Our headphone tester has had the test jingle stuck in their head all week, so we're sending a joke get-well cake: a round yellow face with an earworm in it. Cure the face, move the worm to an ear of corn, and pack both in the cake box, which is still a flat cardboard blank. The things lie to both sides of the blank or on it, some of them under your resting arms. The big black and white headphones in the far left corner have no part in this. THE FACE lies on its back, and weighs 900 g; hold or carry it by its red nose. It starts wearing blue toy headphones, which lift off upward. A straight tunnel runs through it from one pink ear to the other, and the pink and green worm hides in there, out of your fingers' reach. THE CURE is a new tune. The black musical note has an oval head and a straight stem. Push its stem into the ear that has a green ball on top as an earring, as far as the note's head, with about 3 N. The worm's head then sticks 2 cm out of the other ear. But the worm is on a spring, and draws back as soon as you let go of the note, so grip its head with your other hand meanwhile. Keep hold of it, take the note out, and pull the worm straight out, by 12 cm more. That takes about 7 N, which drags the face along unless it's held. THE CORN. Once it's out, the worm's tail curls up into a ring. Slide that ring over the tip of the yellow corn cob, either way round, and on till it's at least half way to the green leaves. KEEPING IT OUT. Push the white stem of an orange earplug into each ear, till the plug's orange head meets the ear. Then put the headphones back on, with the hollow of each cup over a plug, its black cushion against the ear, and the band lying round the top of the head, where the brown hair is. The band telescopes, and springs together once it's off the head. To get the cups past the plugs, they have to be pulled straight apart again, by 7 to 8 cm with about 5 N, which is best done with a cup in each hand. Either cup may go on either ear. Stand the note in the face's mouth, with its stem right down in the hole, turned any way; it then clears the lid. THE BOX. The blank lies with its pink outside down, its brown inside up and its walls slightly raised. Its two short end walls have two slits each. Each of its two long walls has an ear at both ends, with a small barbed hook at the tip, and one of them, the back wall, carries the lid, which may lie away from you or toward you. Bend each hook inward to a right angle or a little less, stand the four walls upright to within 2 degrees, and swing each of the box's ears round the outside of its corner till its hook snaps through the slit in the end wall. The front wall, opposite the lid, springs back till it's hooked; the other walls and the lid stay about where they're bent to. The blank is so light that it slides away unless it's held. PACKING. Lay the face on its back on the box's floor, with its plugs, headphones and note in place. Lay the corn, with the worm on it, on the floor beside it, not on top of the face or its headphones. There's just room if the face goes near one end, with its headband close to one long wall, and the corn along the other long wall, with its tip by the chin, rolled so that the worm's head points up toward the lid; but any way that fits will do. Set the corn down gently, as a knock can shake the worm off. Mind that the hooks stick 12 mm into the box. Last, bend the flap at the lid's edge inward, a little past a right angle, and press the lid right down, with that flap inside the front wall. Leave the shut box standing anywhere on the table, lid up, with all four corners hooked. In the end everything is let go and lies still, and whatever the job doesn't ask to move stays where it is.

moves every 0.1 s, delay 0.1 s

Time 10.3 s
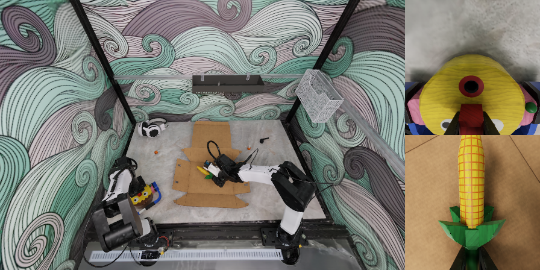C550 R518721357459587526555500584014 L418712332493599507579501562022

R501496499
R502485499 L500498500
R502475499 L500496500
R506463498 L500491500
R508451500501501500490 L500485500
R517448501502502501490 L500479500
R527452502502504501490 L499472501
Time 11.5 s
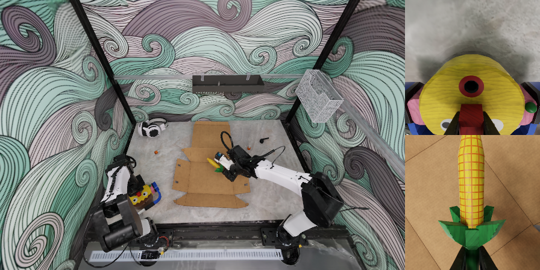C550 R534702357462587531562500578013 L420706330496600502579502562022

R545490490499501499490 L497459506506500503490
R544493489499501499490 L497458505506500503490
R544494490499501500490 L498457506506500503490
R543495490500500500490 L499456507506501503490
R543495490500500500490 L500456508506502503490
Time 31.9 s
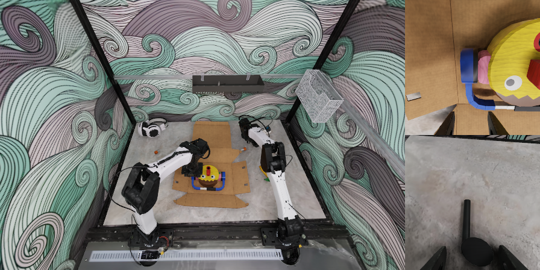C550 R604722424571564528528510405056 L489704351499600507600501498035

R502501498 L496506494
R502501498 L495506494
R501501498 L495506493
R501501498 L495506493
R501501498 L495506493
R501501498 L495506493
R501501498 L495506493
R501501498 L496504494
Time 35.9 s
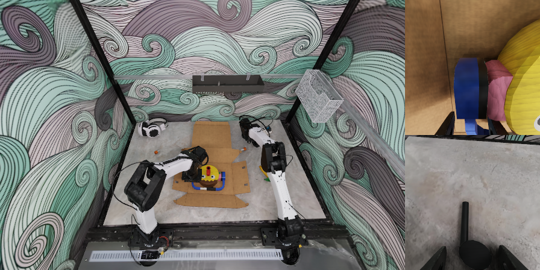C550 R605722423572564527527510404056 L488718351500600508600500498035

L499507498
L499506499
L499506499
L499506498
L499506499
L499506499
L499506498
L499506499
L499506499
L499506499
L499506499
L499506498
L499505499499500501466
L499502499500500500466
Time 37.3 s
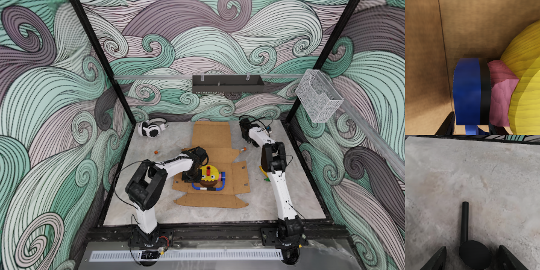C550 R605722423572564527527510404056 L488719351499600507600501498025

L499501500500500500486
L500501500500500500491
L500501499500500500491
L500501499500500500491
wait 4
L500500500
L500498499
L500489500
L500480500
L500465500
L501450501
L501439502
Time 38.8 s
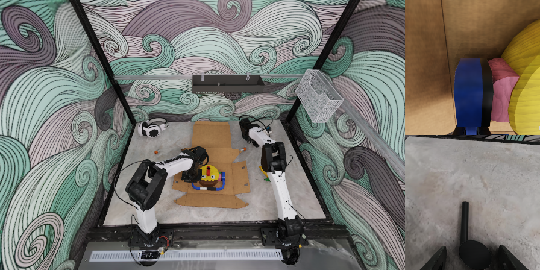C550 R605722423572564527527510404056 L488718350498600505600502498010

L501433501
L498432501503500498491
L496434501504500498491
L478449497
L464465492
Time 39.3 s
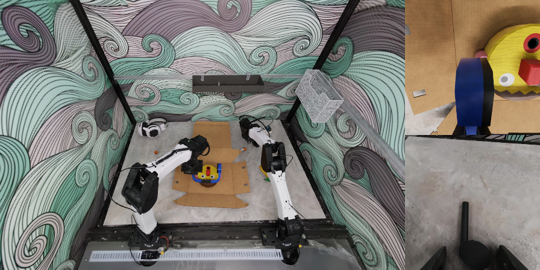C550 R605722423572564527527510404056 L489698352500600507600500498010

L453480492
L451489492
L453495492
L455496494501503500491
L457496496502504499491
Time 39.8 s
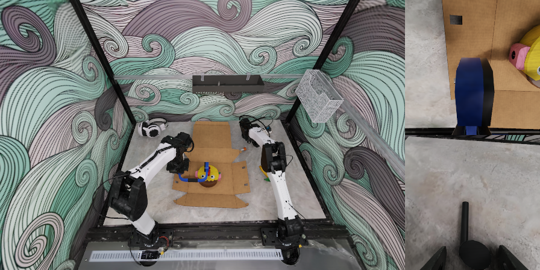C550 R605722423572564527527510404056 L471694350498600504600502501010

L459495498503504498491
L460495500503504498491
L460496501504505498491
L460497501504505499491
L460497500504505499491
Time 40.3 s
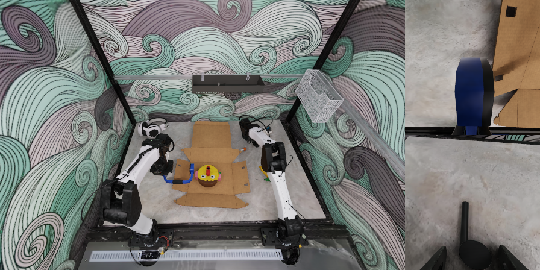C550 R605722423572564527527510404056 L452696349498600503600502503010

L461497501504505499491
L464496502504505499491
L463497502504505499491
L462497502504506499491
L464498501504505499491
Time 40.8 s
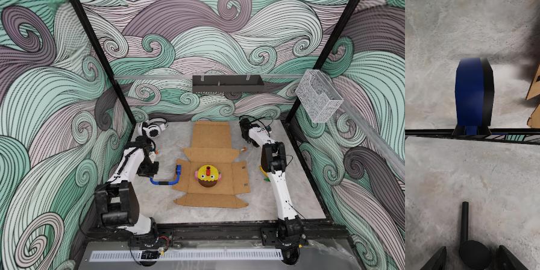C550 R605722423572564527527510404056 L434698348499600503600501503010

L463499501503505499491
L463501502503506499491
L473501503502505499491
L473501505502505499491
L471499507503505499491
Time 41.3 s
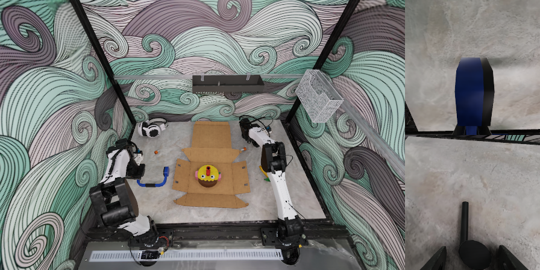C550 R605722423572564527527510404056 L419700346500600504600500502010

L469497507504504499491
L468495509504503500491
L482497510505504501491
L492499510504504500491
L498510509504503500491
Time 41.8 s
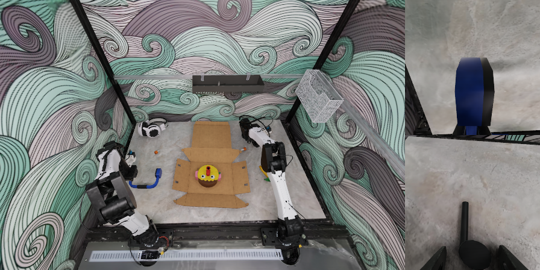C550 R605722423572564527527510404056 L409702346501600504600499500010

L500521507503502499491
L501530505
L500529506
L498520509504500500491
L497514510505500501491
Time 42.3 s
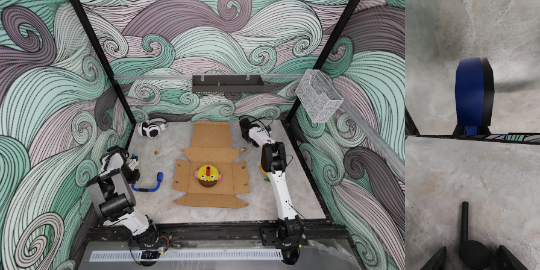C550 R605722423572564527527510404056 L410711345502600503600499498010

L497511509504500501491
L498511507503500500491
L499510506
L499507506
L499506505
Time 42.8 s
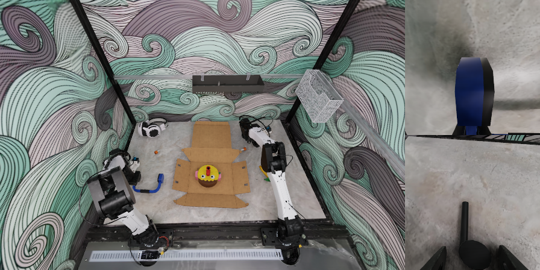C550 R605722423572564527527510404056 L409717346501600505600500498010

L500506505
L500508504
L500507504
L500504504
L500501504
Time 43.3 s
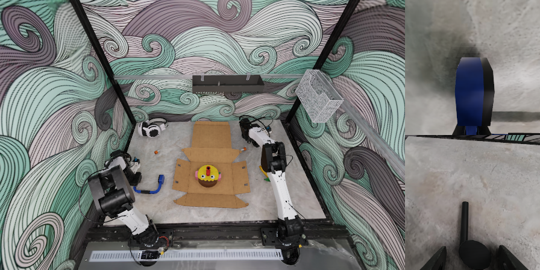C550 R605722423572564527527510404056 L409720346500600505600500498010

L500499504
L500499504
L501499503
L501499503
L501499503
L501499503
L501499503
L501499503
L500499503
L500499502
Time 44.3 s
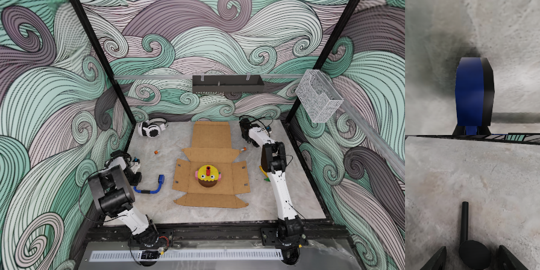C550 R605722423572564527527510404056 L409720347501600506600500498010

L500498502
L499498502
L499498502
L499498502
L499498502
R502501500 L499498502501500500520
R504501500 L499498502501500500520
R503501500500500500460 L499498502501500500516
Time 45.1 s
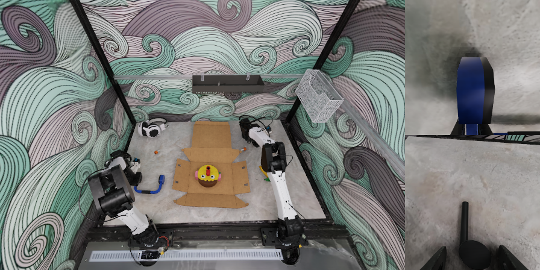C550 R605722423572564527527510404056 L409720347502600506600499498020

R503502500500500500460 L498498502
R502500504502500500462 L498498501
R501500505502500501468 L497498501
R501500505502500501468 L497498501
R501500505502500501468 L497498501
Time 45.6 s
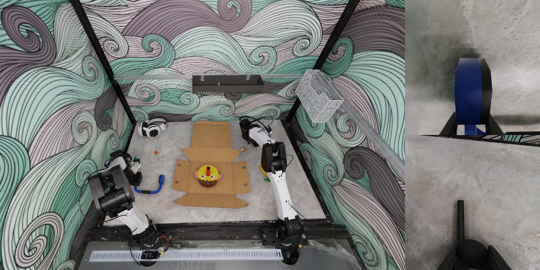C550 R605722422572564525527507404033 L410720347502600506600498498028

R501500505 L497498501
R501500505 L497498501
R501500505 L497489501
R501500505 L497480500
R501500505 L500466499
R501500505 L503456496501502500500
R501498505 L513457496503507497500
R501496505 L522464496504512494500
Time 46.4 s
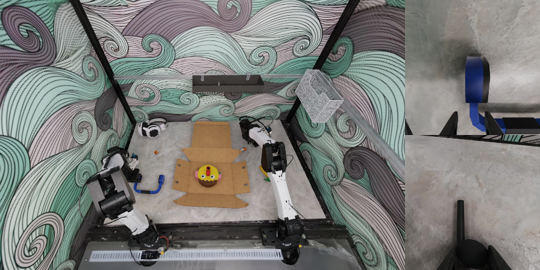C550 R605722422572565525527507404033 L408711349501600509600499497028

R501488505 L533475496504517491500
R501479505 L538481499505520489500
R501465505503500499490 L542483503508522489500
R501451504503500497490 L543483506510523488500
R503454504489486489490 L543485506511524488500
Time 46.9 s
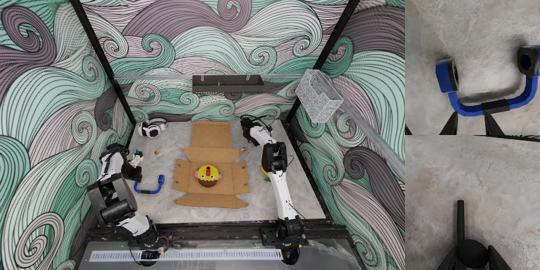C550 R605720422568569524527507404033 L418704350513598514597490478028

R505463503473472482490 L544488505510524488500
R505474501460460477490 L544492504510524487506
R505475503454454475490 L545494503510525487506
R505475505452450474490 L545495502510524487507
R504475506451449474490 L545496502511524487505
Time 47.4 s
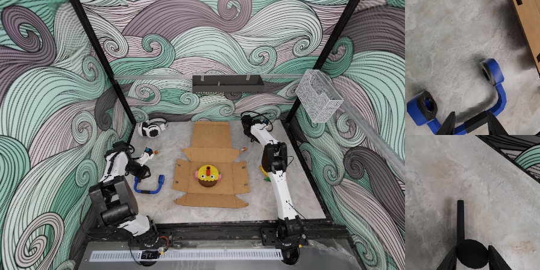C550 R605715422568570523558468425033 L432700354531593520585482451035

R504476506450448473490 L544496503511524487505
R504476506450448473490 L543496504511524487500
R504476506450447473490 L542496505511523487500
R504477506449447474490 L542498505510523486500
R494470496461456485490 L539501504509521487500
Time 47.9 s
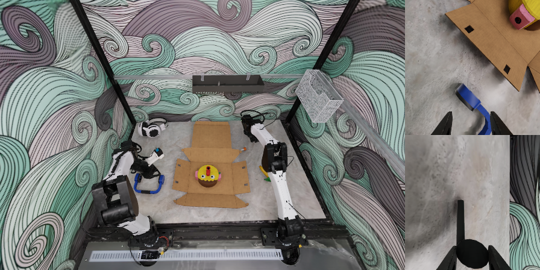C550 R607712424571566524568427501033 L446699356548585520566480427040

R485464486474466496490 L537502503508519487500
R482462482484476503490 L531501502507516489500
R477455483492480508490 L530502501506515489500
R475449486498482510490 L529503500506515490500
R477449488501485508490 L527503499505513491500
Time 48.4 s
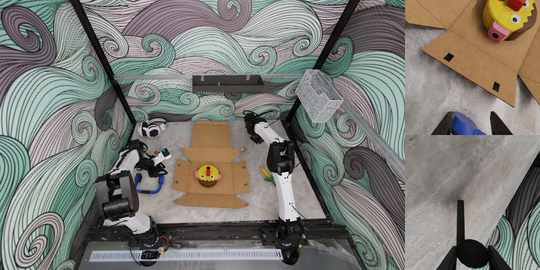C550 R604708417560576524561437548033 L456699358560578517548482414040

R475447487503484510490 L528503500505514490500
R473450483503484512490 L529505500505515489500
R470459477501482514490 L531507500505516489500
R468463478502481515490 L531507501507516489500
R467469477502481516490 L531506502507516489500
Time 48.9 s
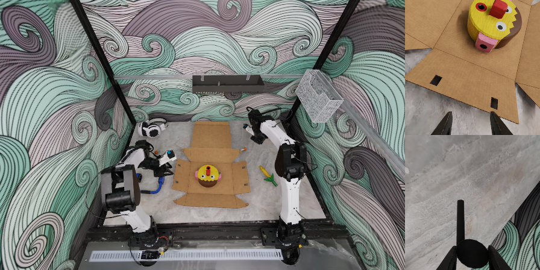C550 R595698408539588527563453562033 L464702359568572510531484406040

R467474479503481517490 L530506502507515489500
R466477480503481517490 L529507502507515489500
R466478481504480518490 L528505503507515489500
R466477481504480518490 L528505503507514489500
R467477481505481518490 L529505503507513489500
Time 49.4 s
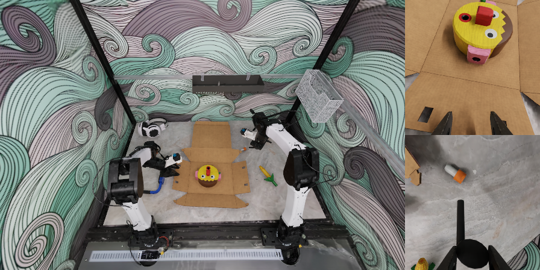C550 R583697396510596525559475576033 L472707360575566502513489401040

R469477482505481518490 L530507502506512490500
R470479481505481518490 L531508501505510490500
R470480481505481518490 L533510501504507492500
R470480480505482518490 L535512500503504493500
R472481481505483517490 L527509497501502494500
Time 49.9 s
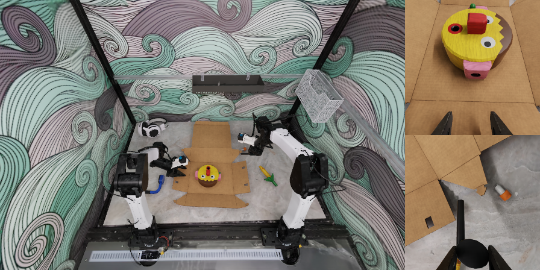C550 R571697384481596518547493588033 L482711362579561497499496400040

R473482482505483517490 L517506495498501495500
R475486483505484516490 L509502496497500495500
R477490484505484516490 L507500495497500496500
R478494484505485515490 L507499494496500496500
R479496486506486514490 L506499494496500496500
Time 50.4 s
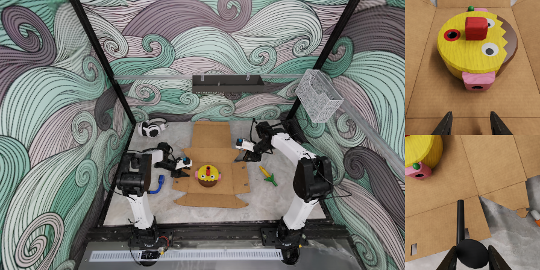C550 R561698374457590508533507594033 L486713362579561497497498400040

R480497487507487513490 L506499493496500496500
R480498488507487513490 L506499493496500496500
R480500489508487513490 L506499493496500496500
R480502490508488513490 L506499493496500496500
R481505491507488512490 L506499493496500496500
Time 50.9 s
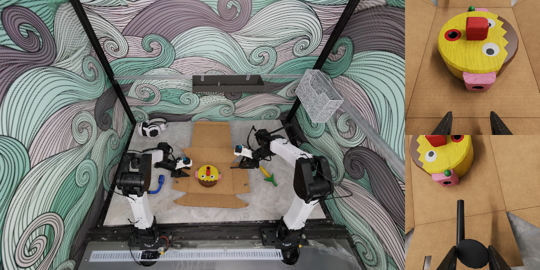C550 R555704366443582498520516597033 L486713362579561497498498400040

R481507493507489511490 L506499493496500496500
R482510496507490509490 L505500494496500496500
R484513497506492506490 L503501495497500497500
R486514498505493504490 L503501496
R490507501505495503490 L502501497
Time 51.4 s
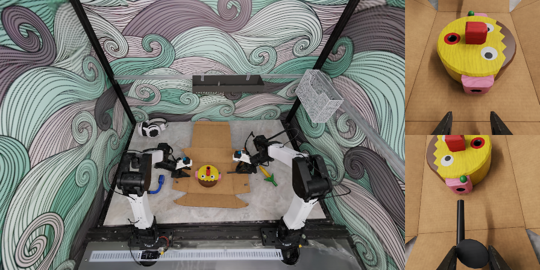C550 R550709362434575494510517598033 L487713361581558496498496400040

R491506503506496502490 L501501497
R493506503505496501490 L501500498
R493508502505497500490 L501501497
R493509501504497500490 L501501497
R493509500504497500490 L501501497
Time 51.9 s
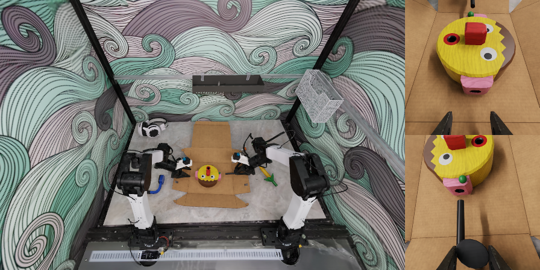C550 R548712363432573494508515598033 L487713361582558496498496400040

R493508502504497500490 L501500498
R493506502503497499490 L501500498
R494503502503498499490 L501500498
R495500501503498499490
R496499502503498499490
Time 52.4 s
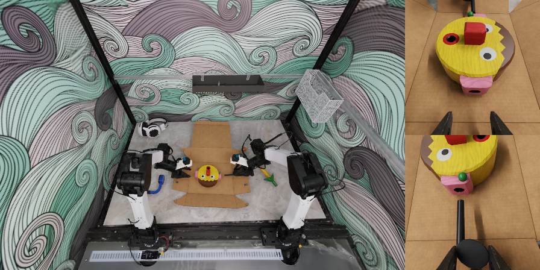C550 R547715362432573494507515599033 L487713361582558496498495400040

R496500501503498499490
R497499501503498499490
R497500501503498499490
R497500501503498499490
R497500501503498499490
R497500501503498499490
R497500501503498499490
R497500500503498499490
R497500500
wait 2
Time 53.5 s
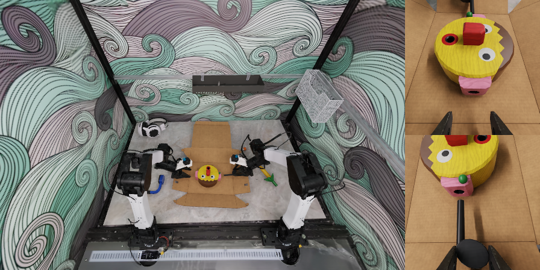C550 R546715362432573494506513599033 L487713361582557496498495400040

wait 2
R499501499502501500490 L503503500
R498503498502502501490 L507506499
R499502499501502501490 L506505499
R498498502502503502490 L506506501500500500500
R497495504503504503490 L505506503
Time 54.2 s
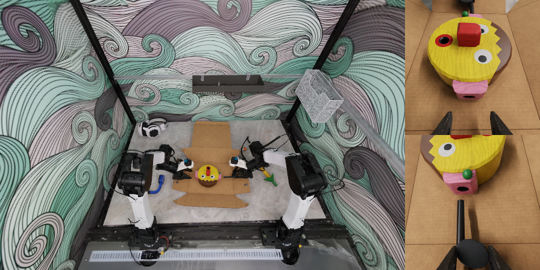C550 R546717361432573494506514599033 L489714359582557494497494400040

R496496501503504504490 L505507502501500500500
R496495501503504504490 L506508501
R494492503504503505490 L506508501
R494493502503503505490 L506508502500500501500
R495492502502503504490 L504506502
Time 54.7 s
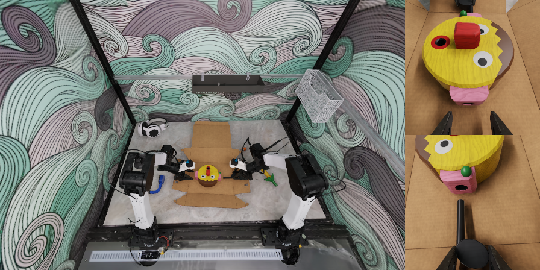C550 R546719360431572498510513599033 L491716359582557494496495400040

R496492502502502504490 L502505503
R497491503502502503490 L500503504
R498491503502501503490 L499503504
R498491502 L499503503
R498491502 L499503503
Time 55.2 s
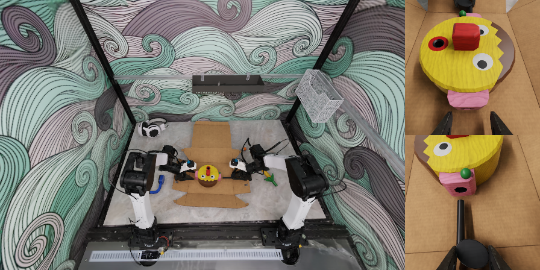C550 R545720360429571499511512599033 L492717359582557494496495400040

R498491502 L499503503
R498491502 L499503503
R498491502 L499503503
R498492502 L499503503
R499494502 L499503503
R499497501 L499502503
L499501502
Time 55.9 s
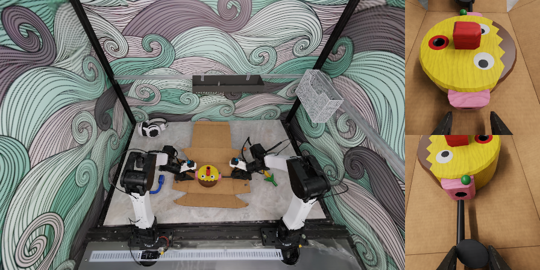C550 R545718360428570501511511599033 L492717359582557494496494400040

L499501502
L499501502
L499501502
L499501502
L499501502
L499501502
L499501502
L499501502
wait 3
R497500501
R493500501
R490500501
R488500502500500501490
R488501503
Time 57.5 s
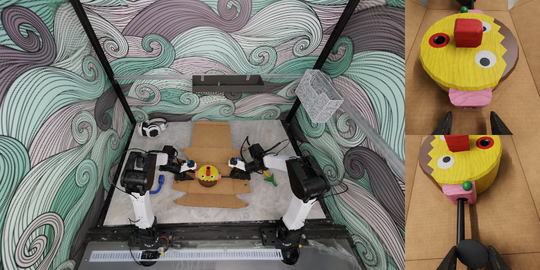C550 R542717360428569500511511599033 L492718359581558494496495400040

R487501503
R486502503500500501490
R486503502499500502490
R485503503
R483503503499500503490
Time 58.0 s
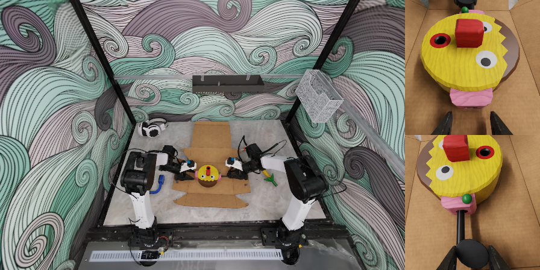C550 R539717361427569501512510599033 L492718359581558494496495400040

R482503503500500504490
R481503503500499504490
R481503504501499504490
R481503504501499504490
R483503504501499504490
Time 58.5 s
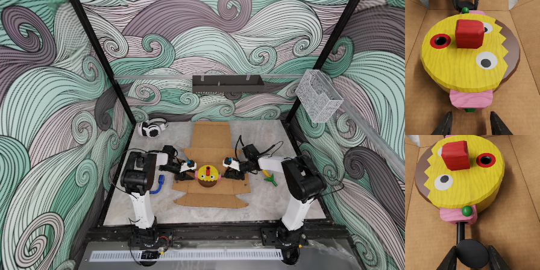C550 R535717361427568502512511599033 L492718359581558494496495400040

R483503504501499504490
R483502504501499504490
R483502504501498504490
R486502504501498504490
R488502504501498503490
